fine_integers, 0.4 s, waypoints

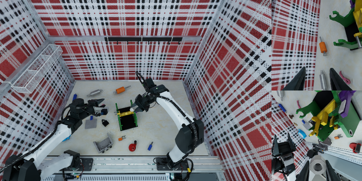R 275 -60 228, -2 68 -73, -44 -66 -60, 27. L 327 148 215, 74 -57 -35, -47 -8 -88, 43. Camera -124 -71 879, 65 0 -76, 0 -100 0
27499,-6035,22804,-23471,5384,2340,2746,32663,14823,21468,-13947,18910,-15677,4302

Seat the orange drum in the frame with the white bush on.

28759,-17037,22331,-26195,2858,-4002,0,44766,13233,17511,-20547,17820,-13425,7356
